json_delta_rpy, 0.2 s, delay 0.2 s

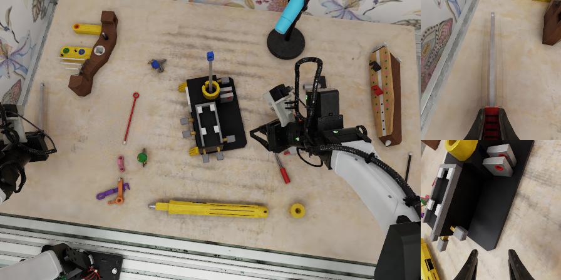R 378 -90 59, 17 71 -68, 55 -65 -53, 34. L 303 481 37, 66 16 -73, 24 -97 0, 15. Camera 159 1 764, 25 4 -97, 13 -99 -1

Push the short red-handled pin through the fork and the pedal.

{"right": {"position": {"x": -17.6, "y": -18.2, "z": 0.6}, "rotation": {"roll": -5.0, "pitch": -2.2, "yaw": -2.1}, "grip": 0.38}, "left": {"position": {"x": 0.4, "y": 0.1, "z": 0.1}, "grip": 0.00}}
